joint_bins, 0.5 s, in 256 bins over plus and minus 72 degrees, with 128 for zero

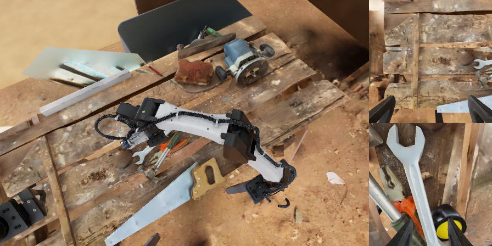R joints 42 135 125 -73 2 -47, 366 10 83, 11 5 -99, 99 -2 10, 45. L joints 12 77 99 -83 6 11, 281 351 319, 50 -1 -86, -1 -100 0, 94. Camera 103 23 784, 33 -19 -92, -50 -87 0

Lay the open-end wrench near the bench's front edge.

128 133 135 125 127 124 121 128 128 128 128 128 128 255
